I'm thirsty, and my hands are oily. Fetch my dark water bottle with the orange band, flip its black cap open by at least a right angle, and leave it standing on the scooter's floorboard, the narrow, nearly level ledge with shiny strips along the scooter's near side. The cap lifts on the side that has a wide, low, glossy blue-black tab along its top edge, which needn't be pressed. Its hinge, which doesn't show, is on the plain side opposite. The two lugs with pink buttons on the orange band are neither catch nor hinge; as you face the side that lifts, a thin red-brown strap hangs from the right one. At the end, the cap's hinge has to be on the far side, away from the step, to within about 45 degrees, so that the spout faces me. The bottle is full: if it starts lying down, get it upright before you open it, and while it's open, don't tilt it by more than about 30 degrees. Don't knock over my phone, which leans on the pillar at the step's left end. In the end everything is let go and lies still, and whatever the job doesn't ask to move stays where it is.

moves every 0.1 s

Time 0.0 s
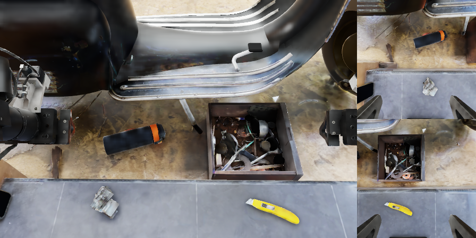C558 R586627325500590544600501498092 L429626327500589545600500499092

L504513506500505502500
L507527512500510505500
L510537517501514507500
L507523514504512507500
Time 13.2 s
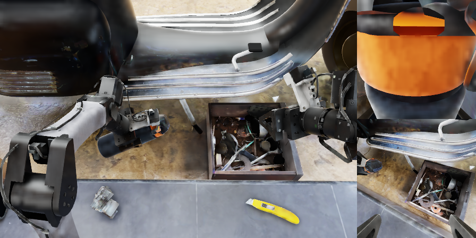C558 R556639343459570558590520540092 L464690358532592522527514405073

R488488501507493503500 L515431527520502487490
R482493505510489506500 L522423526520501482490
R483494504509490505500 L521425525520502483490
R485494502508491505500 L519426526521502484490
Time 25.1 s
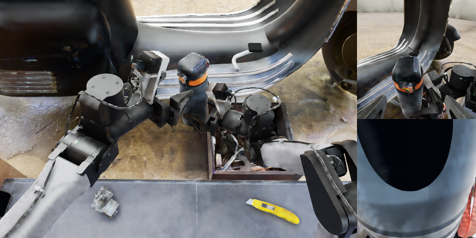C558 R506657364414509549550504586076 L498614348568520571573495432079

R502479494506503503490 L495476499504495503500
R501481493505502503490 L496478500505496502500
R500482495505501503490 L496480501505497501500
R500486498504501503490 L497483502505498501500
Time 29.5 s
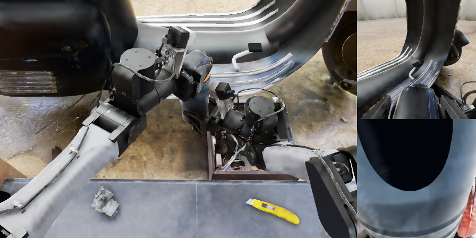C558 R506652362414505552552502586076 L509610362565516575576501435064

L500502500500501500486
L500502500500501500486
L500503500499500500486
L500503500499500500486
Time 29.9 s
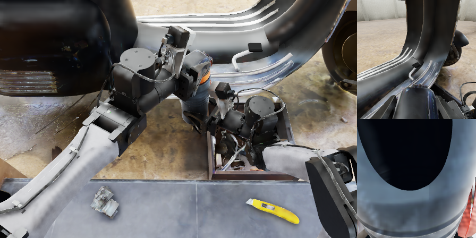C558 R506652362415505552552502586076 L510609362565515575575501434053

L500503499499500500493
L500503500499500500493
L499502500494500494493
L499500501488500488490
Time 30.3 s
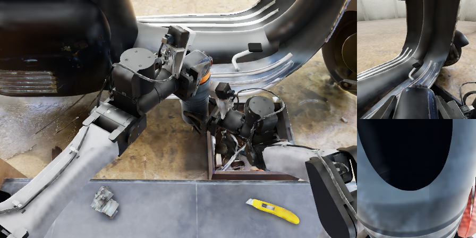C558 R506652362414505552552502586076 L510609362565515574575499434053

L499498501483501482490
L498497501480501479490
L498497502478501477490
L498497502477501477490
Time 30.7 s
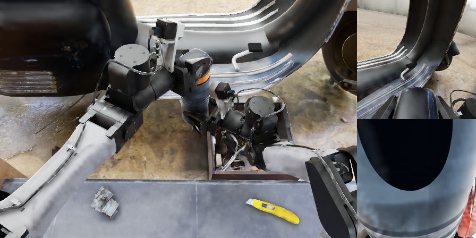C558 R506652362414505551552502586076 L509608363568514572573476436052

L498497502477501476490
L498498502477501476490
L497498502476501476490
L497499502476502476490
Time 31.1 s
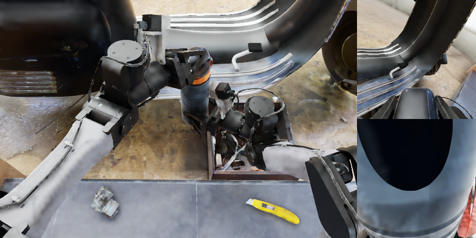C558 R506652362414505551551503586076 L507606364571511569564450442052

L497499502476502476490
L498500502476502477490
L498500502476502477490
L497501502475503476490
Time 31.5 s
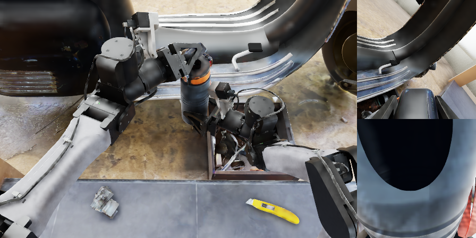C558 R506652362414505551551503586076 L506605366573508568553431451052

L497501502475503476490
L498502502475503476490
L498503501475503476490
L498504501476504476490
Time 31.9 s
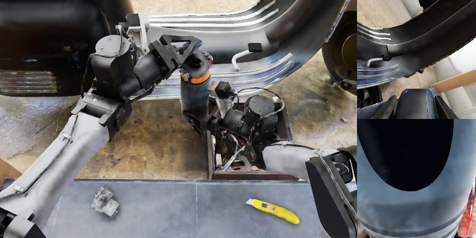C558 R506651363414504552552503586076 L504604368575505566533411469051

L498505500476504476490
R501502499 L498506499476504476490
R500502499 L498506499476504476490
R500502498 L499506499477505476490
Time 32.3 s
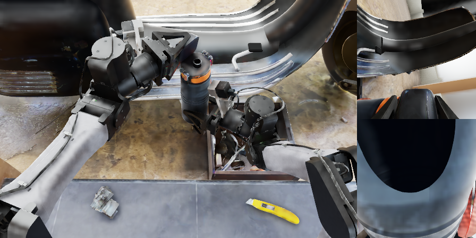C558 R506651363415504552552502585076 L502604369576501566512402487051

R500502499 L499506499477505476490
R500502498 L499506499478505476490
R500502498 L499506498478505476490
R500502498 L499506498479504476490
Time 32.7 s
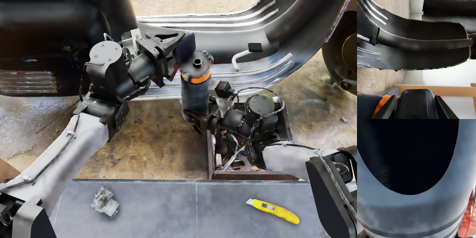C558 R506651363415504553553501585076 L501606371576496565491401506051

R500502498 L500506498480505478490
R499502497 L501505497482505480490
R499502497 L501504497485505484490
R499502497 L502503495488504487490
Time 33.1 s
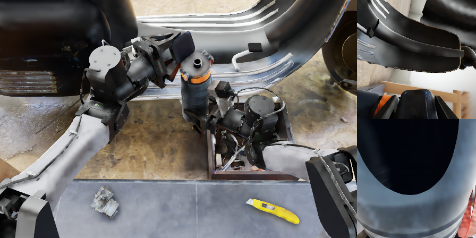C558 R506651363416504553553501585076 L500607372575493566475405519050

R499502497 L502501494491504490519
R499502497 L503501494494504493519
R499502497 L502501494496504495513
R500502498 L505505493496504498500
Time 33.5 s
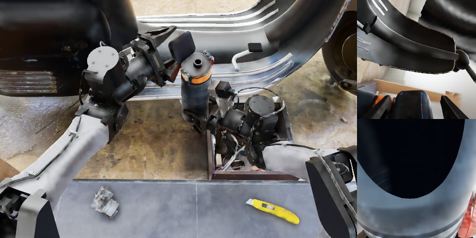C558 R506651363415504553553501585076 L499606372574491566469408522068

R500503498 L505506493497504499500
R500503499 L505506494498504500500
R500503499 L502505495498504500511
L500504495498504501511
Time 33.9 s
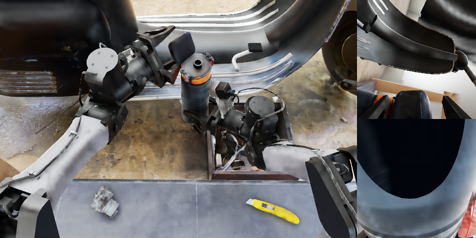C558 R506651363415504552552502585076 L498606372575490566467409524075

L494504494499503501508
L489505492499503501500
L481504488
L477496485
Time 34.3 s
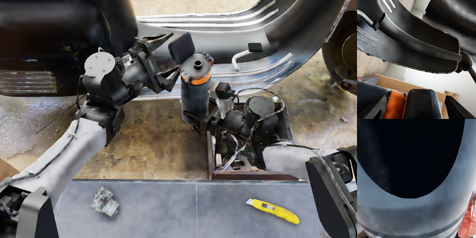C558 R506652362414504552552502586076 L497611370578494563469409529080

L476489485503499500500
L477486487504498500500
L479487491504497500500
L480487493504496500500
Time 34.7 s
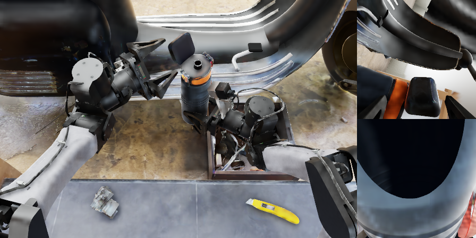C558 R506652362414504552552502586076 L493612366580494560470410531080

L481487494504495500500
L481487495505495500500
L481487495505495500500
L480487496505495500500
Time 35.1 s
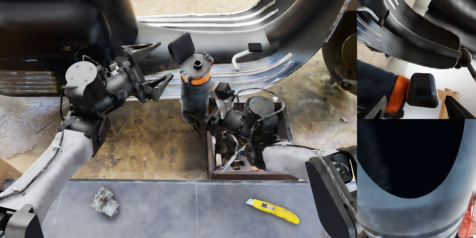C558 R506652362414504552552502586076 L490612364580495560470410531080

L483487497504495500500
L485486498505495500500
L488486499505495500500
L488487500504494500500
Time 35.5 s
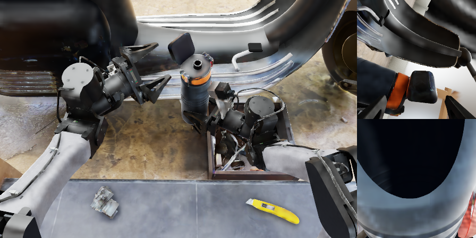C558 R506652362414504552552502586076 L489612363580494560471410531080

L488487501504494500500
L488487501504494500500
L489490502504495500500
L493494503502496500500
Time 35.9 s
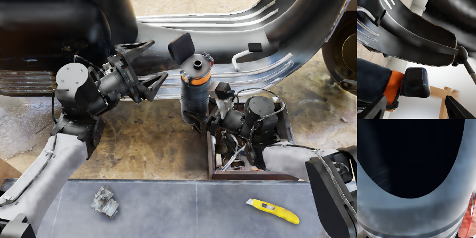C558 R506652362414504552552502586076 L487609362579492561470409528080

L495499504501496500500
L497500504501497500500
L498500503
hold
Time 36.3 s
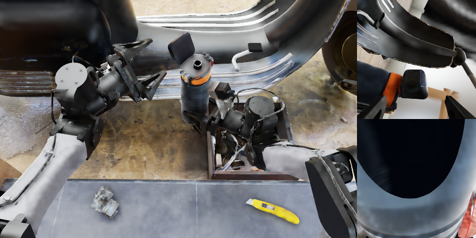C558 R506652362414504552552502586076 L486609363578492563469409527080

hold
hold
hold
hold
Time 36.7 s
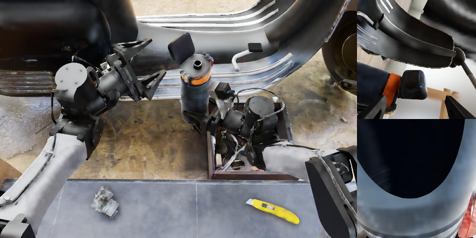C558 R506652362414504552552502586076 L486608363577492563469409526080

hold
hold
R504498514501508500490 L495507495503500508500
R508496528501516500490 L490513490506499515500
R511494539502522500490 L486519485508499522500
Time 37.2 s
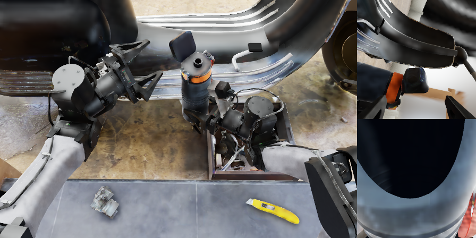C558 R507652365418505558558501582076 L484609363576494565475405520080

R513492548502526500490 L486522482508499525500
R515492553502528499490 L487527481507500527500
R516495553501529499490 L488532481506501528500
R517496552500529499490 L488535480505502528500
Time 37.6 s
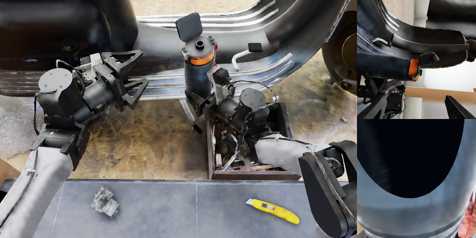C558 R510649378435504576576499565076 L478613358572504569499400507080

R518496551501530499490 L488535480505502528500
R518495551502530499490 L488534479505502528500
R519492550503530499490 L488532479505502528500
R519492547503528499490 L486532480505501528500
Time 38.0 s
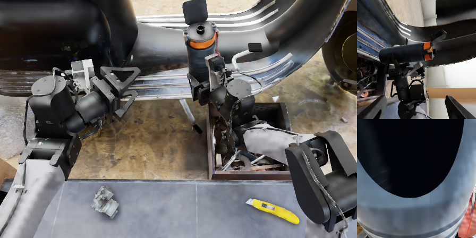C558 R513650392458506590591498542076 L474619353569516570526403497080

R519492542504526499490 L485533480506500528500
R517496535504522500490 L483534481506499528500
R514501529504519500490 L483533482506498528500
R511507522503514500490 L488525487503499520500
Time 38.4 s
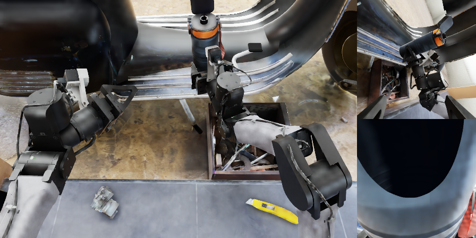C558 R516652401475506597597496525076 L469625348563525573547413489080

R507511517503511500490 L493518492500500512500
R505511511504507500490 L496513496497500506500
R502507509506504501490 L498512497496500503500
R501497507508503502490 L499510497495500501500
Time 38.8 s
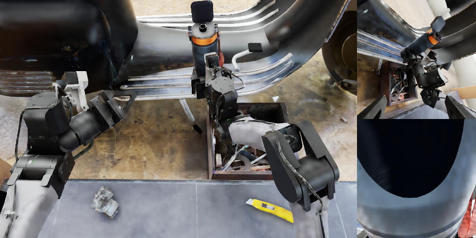C558 R518662403483512598598494518076 L468627347560528575556419486080

R501490506509502503490 L500509497495500501500
R501486505510502503490 L500508498496500500500
R501489505510502503490 L500504498
R501493504509502503490 L501502499
